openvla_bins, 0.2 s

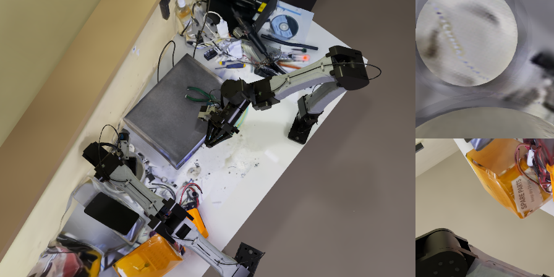R 6 14 1037, -59 80 9, 56 33 76, 17. L -289 94 1189, 3 -1 100, 100 3 -3, 4. Camera 1198, -1 -30 -96

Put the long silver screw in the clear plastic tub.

128 128 128 128 128 128 37 128 128 128 128 128 128 0
